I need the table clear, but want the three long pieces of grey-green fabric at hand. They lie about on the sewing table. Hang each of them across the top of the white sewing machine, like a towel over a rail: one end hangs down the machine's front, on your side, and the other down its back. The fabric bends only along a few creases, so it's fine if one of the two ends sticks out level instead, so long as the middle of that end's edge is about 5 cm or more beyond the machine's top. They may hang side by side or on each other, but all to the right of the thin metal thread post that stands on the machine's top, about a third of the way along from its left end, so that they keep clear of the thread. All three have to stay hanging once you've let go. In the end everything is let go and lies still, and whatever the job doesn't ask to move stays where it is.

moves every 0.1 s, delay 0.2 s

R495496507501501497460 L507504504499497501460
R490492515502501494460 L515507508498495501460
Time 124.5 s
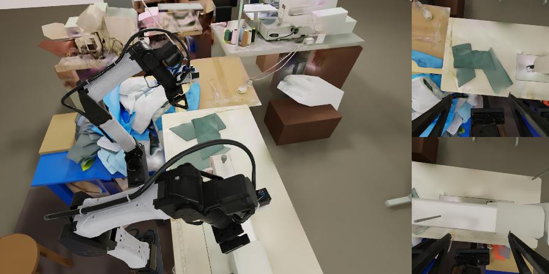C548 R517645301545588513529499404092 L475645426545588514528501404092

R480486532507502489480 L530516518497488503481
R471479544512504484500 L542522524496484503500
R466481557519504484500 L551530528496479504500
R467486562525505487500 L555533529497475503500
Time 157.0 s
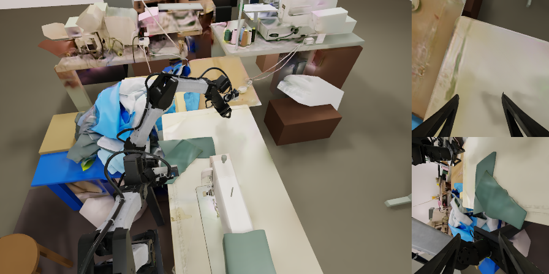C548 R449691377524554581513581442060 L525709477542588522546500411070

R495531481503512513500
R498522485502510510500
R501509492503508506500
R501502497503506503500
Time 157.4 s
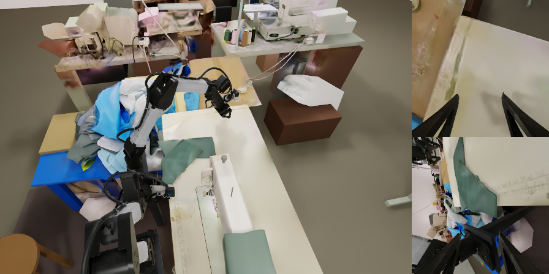C548 R445707370521558578495581441060 L525709477542588522546500411070

R501497500503505501500
R501496501503504501500
R501496501503503500500
R501497501502503500500
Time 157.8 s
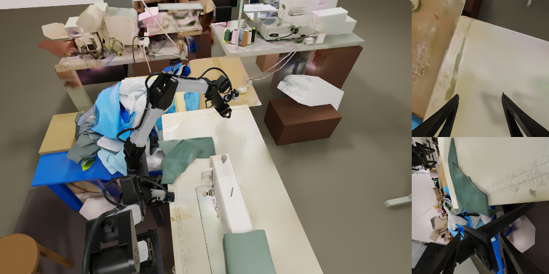C548 R444710368522559578490581442060 L525709477542588522546500411070

R501498501
R501498500
hold
R500498501
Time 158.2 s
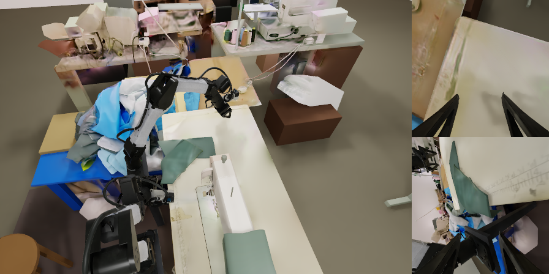C548 R445709368524558578489582443060 L526709478543588522546500411070

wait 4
R499499501
R499498501
R503506504499499500484
R508514508497499499484
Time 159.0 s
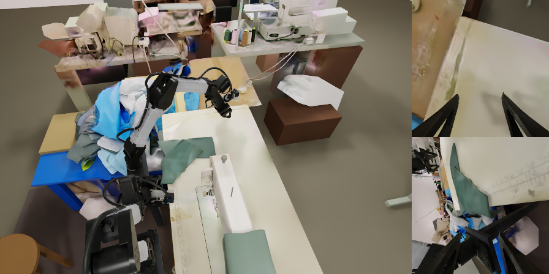C548 R445709368525557578488582444060 L526709478543588522546500411070

R511525511494498498490
R515532511491498496500
R510526514494496497500
R505517518499495497500
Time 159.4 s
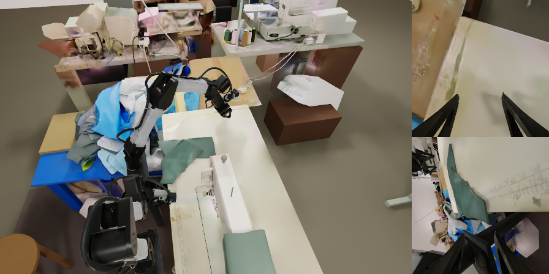C548 R448714370526559576488580442046 L526709478543588522546500411070

R501508519503495498500
R501507517503495497500
R501506515503495497500
R500504515504495497500
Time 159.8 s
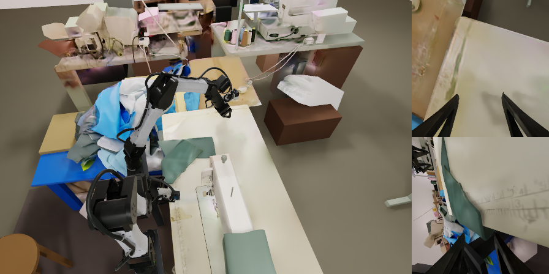C548 R449719375526558577491581442046 L526709478543588522546500411070

R500503514504495497500
R499503513504495497500
R500498511504496497500
R500493510505497497500
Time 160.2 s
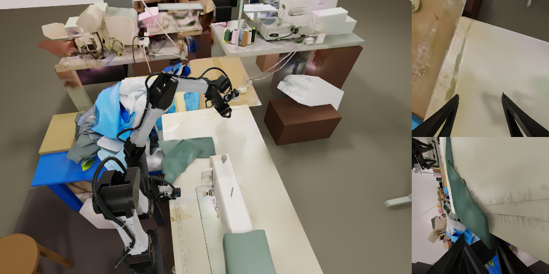C548 R449720380524552582496585447046 L526709478543588522546500411070

R501486508505498498500
R501484505505499498500
R503481506505499499500
R505478507506499499500
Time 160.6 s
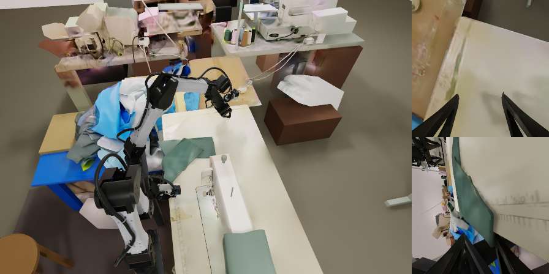C548 R449718381523548585498587451046 L526709478543588522546500411070

R509484508504499499500
R511490510
R511493512
R510493514
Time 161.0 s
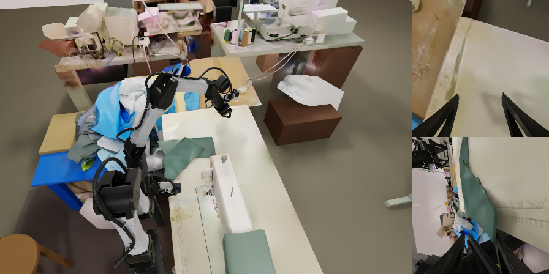C548 R451714383524545586498589454046 L526709478543588522546500411070

R506495511501498499460
R502497507500498499460
R501499504500498499477
R501498504501498500491
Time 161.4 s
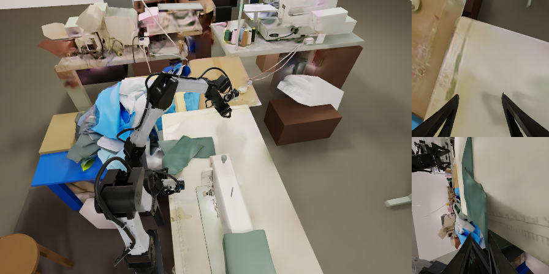C548 R453713385524544586498589455017 L526709478543588522546500411070

R501497504501498500491
R501497504501498500491
R504490507503499500491
R506484510506500500491
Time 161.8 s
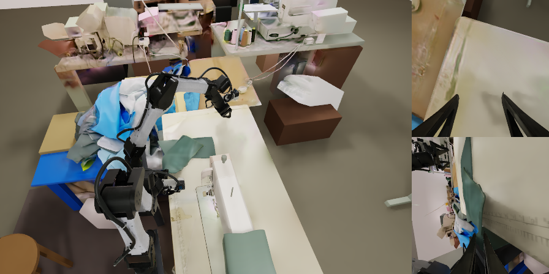C548 R453713385523545586498589455010 L526709478543588522546500411070

R508479511507501501491
R508476511508501501491
R505480508507501501491
R502487505504500500491
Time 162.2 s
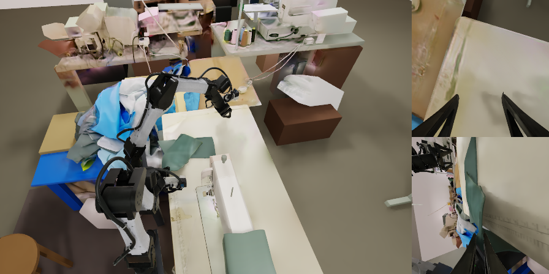C548 R455709388524541588497591459010 L526709478543588522546500411070

R500491503
R500491503
R501492502
R501493502
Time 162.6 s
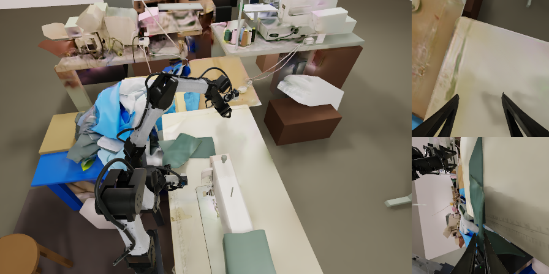C548 R456708389524539589497592460010 L526709478543588522546500411070

R500494501
R500496501
R500498501
hold
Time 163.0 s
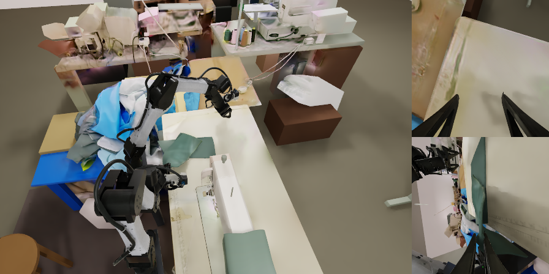C548 R456706389524537590497592462010 L526709478543588522546500411070

hold
hold
R502493500501501501491
R504485501503503502491
R507470502506505503491
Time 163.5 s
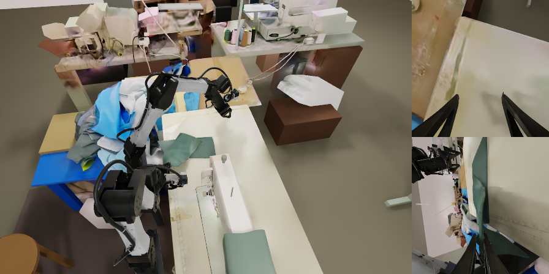C548 R456706389524538590497592462010 L526709478543588522546500411070

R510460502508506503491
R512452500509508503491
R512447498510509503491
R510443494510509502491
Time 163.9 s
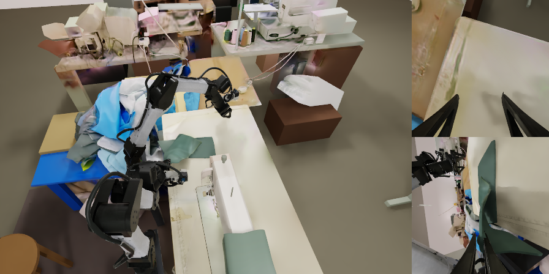C548 R457697390525535590496594465010 L526709478543588522546500411070

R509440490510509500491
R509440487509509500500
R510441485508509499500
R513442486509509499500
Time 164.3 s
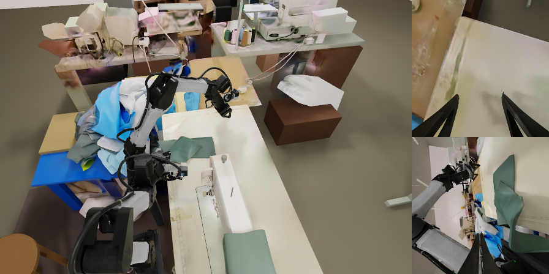C548 R460679387531527591493596473000 L526709478543588522546500411070

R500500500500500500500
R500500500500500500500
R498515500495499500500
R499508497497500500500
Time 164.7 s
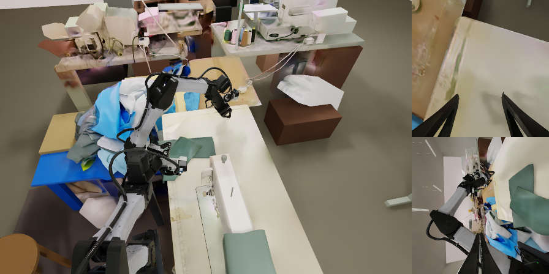C548 R462663385536519591493598482000 L526709478543588522546500411070

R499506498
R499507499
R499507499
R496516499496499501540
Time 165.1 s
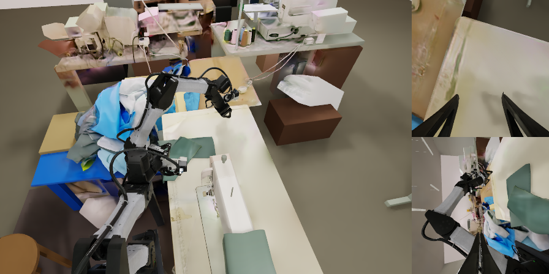C548 R462664384536520591493598481000 L526709478543588522546500411070

R492524498494499501540
R485543496489497503528 L496497493499500501476
R479561493484496504506 L491494486499500501476
R475576488480496505500 L480489471498499502488
R473581482479497505500 L469482458497498503500
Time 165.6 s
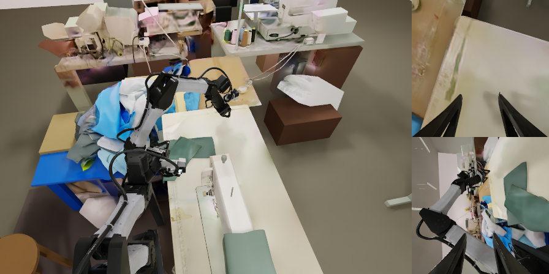C548 R460669384533525591494597476041 L525709477542588521546500411053

R475580476479498504500 L463471447498497502500
R478577471480499503500 L458468443499497502500
R484566470482500502500 L450477442498496503500
R488556471485500501500 L445486444498496504500
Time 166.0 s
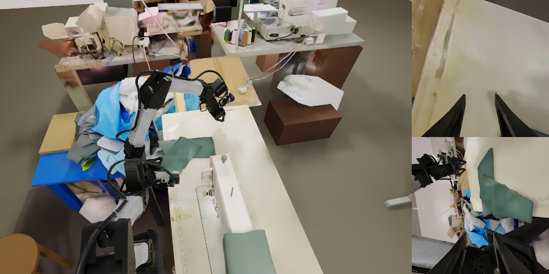C548 R450692379526545585493589455042 L516707464537591518546498411047

R493542475488501500500 L440496446498495505500
R496534478490502499500 L439500448498495506500
R499522485494503499500 L440506452498496505500
R502517488496503499500 L442511456499496505500
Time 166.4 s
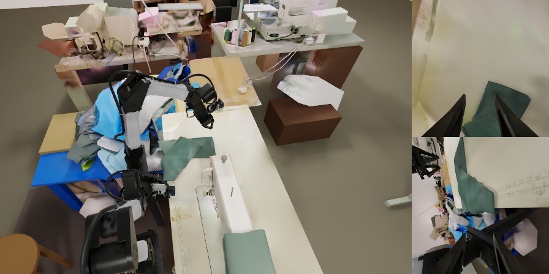C548 R445707372523557579494581442042 L499703445532593515548498412047

R503513491497503499500 L451519464499496504500
R503511492497502499500 L460525471500496503500
R503510493497502500500 L473527480500497502500
R503510493497502500500 L481525486
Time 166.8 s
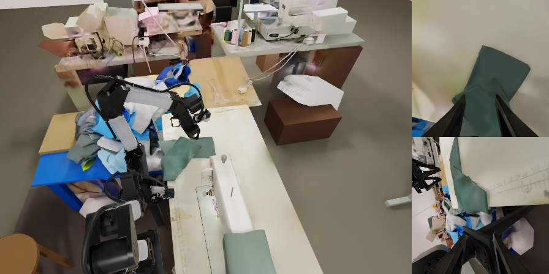C548 R444709370523559577494580440042 L481707430527595514550499413047

R502509494 L488520492
R501506496 L490517494
R501503498 L491516496
L491517496
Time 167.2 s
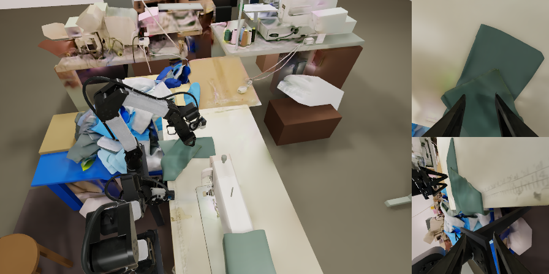C548 R445711369524561575493579439042 L478713427527595514551499414047

L490515496
L490512495
L491509496
L492508496
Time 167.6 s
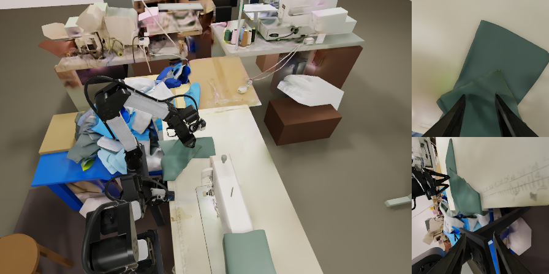C548 R445712369525561575493579439042 L478716427528595515551499414047

L491508496
L491508496
L493505497
L497502499
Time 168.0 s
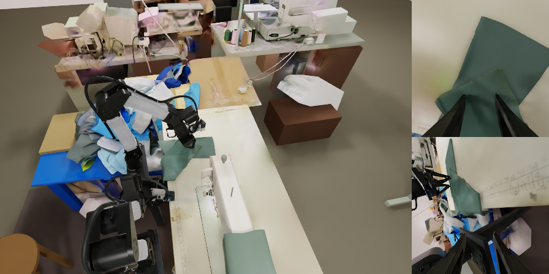C548 R445712369525561575493579439042 L477717427526595515551499414047

L497501499
L497501499
L497501499
L498501499
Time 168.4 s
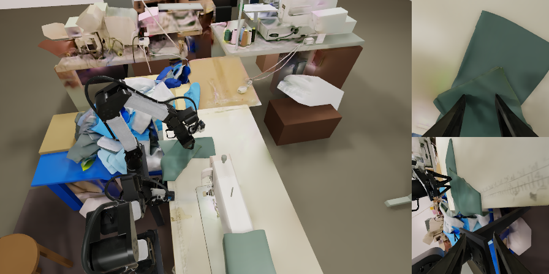C548 R445712369525561575493579439042 L477718427526595515551499414047

L498501499
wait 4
R503505503 L499502500
R507510507 L499503500
R510516510498500500500 L499504500
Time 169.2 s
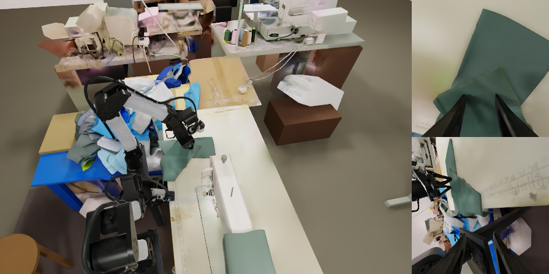C548 R445712369525561575493579439042 L476718427526595515552499414047

R511519510497500500500 L499506500
R509516511 L499506500
R506510512500498499500 L499506499
R504505514502497499500 L499506499
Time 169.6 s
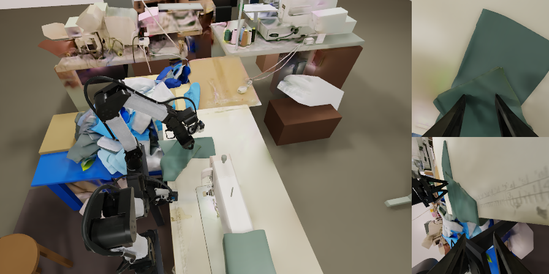C548 R449718372526562574490578438042 L476718427527595515552499414047

R504503515503496498500 L499506500
R503502514503496498500 L499506499
R502502513503496498500 L499506499
R500501512504496498500 L499506500
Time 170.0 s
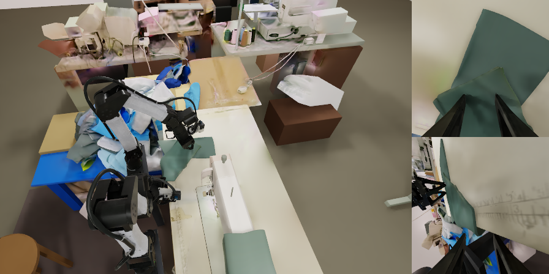C548 R451720375526559576492580440042 L476718427527595516552499414047

R499500511504496498500 L499506500
R499500508503496498500 L499506500
R499500507503496498500 L499506499
R499501507503496498500 L499506499
